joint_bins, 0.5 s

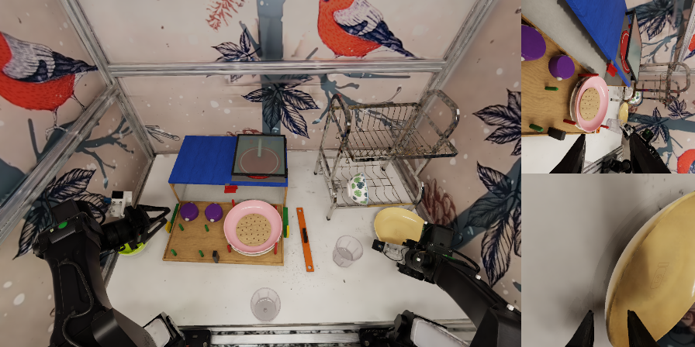R joints -23 66 23 -18 1 -88, 228 -402 35, 43 -20 -88, 80 -37 48, 28. L joints 38 70 60 -66 64 -5, 266 323 249, 64 -63 -44, 18 -44 88, 39. Camera -48 61 797, 64 0 -77, -1 -100 -1

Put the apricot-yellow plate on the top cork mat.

128 128 128 128 128 128 80 128 129 128 127 128 130 113
